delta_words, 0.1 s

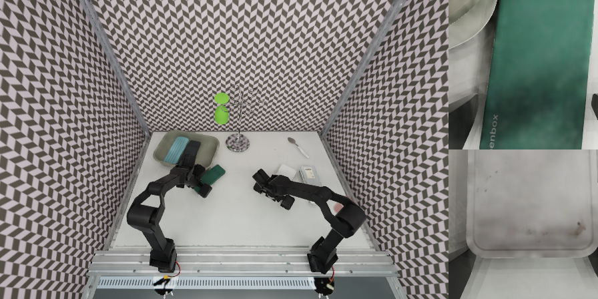R 241 857 413, 24 91 33, 82 0 -58, 85. L -132 854 475, 26 91 32, 77 0 -64, 86. Camera 877, 0 77 64, 100 1 0

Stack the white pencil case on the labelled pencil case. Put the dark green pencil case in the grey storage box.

R right 3 up 1 away 6 tipaway 0 close 23 L down 6 tipaway 0 close 1
